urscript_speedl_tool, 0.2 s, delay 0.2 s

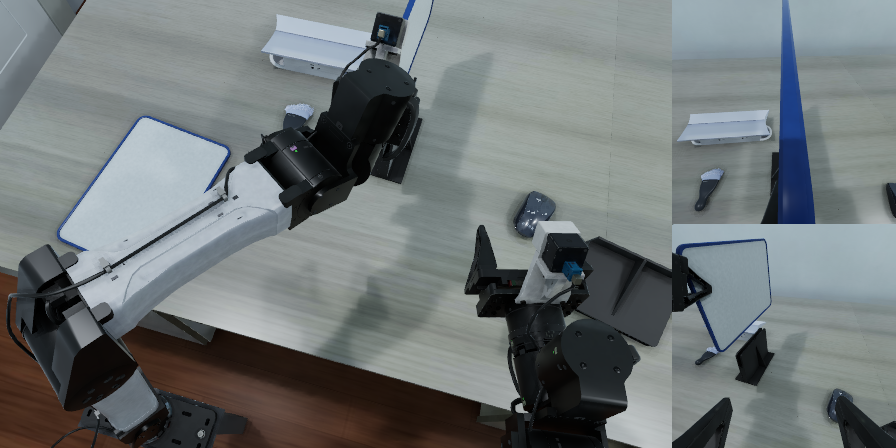R 212 521 209, 1 16 99, 100 0 -1, 76. L 70 498 421, 32 36 88, 94 -1 -33, 6. Camera 807, 0 92 40, 100 0 0

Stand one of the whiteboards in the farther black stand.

speedl(in_tool([0.000, 0.000, 0.000, 0.00, 0.00, 0.00]), a=5) # right
rq_move(47) # right
speedl(in_tool([-0.025, 0.006, 0.009, 0.00, 0.00, 0.00]), a=5) # left
rq_move(255) # left
